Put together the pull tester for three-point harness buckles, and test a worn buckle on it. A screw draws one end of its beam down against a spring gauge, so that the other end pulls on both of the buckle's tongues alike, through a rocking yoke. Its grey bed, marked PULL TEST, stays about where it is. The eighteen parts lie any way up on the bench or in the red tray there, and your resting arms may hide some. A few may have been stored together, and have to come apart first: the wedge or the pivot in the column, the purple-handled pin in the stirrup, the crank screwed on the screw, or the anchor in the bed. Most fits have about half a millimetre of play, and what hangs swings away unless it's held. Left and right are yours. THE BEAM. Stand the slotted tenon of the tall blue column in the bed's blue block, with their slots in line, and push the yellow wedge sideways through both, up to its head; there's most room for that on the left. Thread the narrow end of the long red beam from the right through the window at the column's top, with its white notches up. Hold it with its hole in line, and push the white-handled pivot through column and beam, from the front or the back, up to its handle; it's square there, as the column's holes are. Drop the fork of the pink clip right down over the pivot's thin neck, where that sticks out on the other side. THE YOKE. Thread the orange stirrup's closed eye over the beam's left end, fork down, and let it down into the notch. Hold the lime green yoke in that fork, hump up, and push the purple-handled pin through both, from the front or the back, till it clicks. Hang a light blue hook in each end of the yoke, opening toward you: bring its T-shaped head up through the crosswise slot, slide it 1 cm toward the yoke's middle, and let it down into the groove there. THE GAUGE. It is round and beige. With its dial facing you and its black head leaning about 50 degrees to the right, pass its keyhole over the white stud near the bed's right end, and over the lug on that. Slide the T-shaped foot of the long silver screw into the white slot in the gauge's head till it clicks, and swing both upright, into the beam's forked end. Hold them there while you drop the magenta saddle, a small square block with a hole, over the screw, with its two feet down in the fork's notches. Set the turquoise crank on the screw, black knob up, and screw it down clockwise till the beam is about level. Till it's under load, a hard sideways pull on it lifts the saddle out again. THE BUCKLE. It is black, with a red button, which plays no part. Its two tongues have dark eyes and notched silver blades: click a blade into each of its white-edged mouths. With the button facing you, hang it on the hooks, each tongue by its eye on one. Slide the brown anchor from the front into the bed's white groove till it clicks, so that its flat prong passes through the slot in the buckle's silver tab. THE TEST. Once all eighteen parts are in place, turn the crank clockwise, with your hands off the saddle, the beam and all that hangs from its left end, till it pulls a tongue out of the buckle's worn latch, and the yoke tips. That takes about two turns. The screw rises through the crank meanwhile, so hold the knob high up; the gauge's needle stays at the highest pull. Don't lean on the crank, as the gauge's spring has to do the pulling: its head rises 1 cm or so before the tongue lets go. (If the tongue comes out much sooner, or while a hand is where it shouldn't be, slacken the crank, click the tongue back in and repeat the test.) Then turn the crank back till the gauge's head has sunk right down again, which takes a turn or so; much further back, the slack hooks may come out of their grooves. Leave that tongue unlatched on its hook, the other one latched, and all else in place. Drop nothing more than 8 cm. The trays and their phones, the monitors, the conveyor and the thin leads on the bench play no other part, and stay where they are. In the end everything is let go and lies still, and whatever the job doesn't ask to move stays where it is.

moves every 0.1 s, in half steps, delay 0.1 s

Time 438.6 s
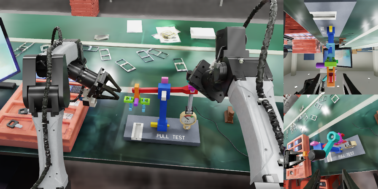C540 R542610385484567572586545478038 L485642410585551489512501599038

R505474508510476447500
R505474510510476447500
R505478508510476447500
R505478508508476446500
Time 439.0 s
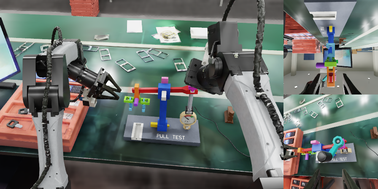C540 R540608387487567573596527492038 L485642410585551489512501599038

R503476508508476448500
R501476508507480458500
R502480506504486468500
R500484506504490476500
